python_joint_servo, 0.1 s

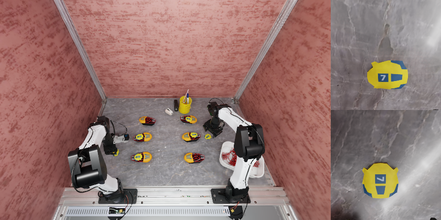R joints 7 113 88 -67 -1 60, 355 -254 64, -4 0 -100, -80 -60 4, 63. L joints 17 89 60 -60 0 84, 247 375 67, -1 0 -100, -92 -38 1, 68. Camera -113 59 888, 63 -1 -77, 0 -100 1
right.servo_j([0.130, 1.967, 1.528, -1.176, -0.020, 1.056])
right.gripper.move(0.063)
left.servo_j([0.295, 1.546, 1.039, -1.054, -0.007, 1.459])
left.gripper.move(0.068)

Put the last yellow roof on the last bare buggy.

right.servo_j([0.129, 1.995, 1.485, -1.079, -0.020, 1.066])
right.gripper.move(0.064)
left.servo_j([0.302, 1.573, 0.973, -0.964, -0.006, 1.463])
left.gripper.move(0.069)
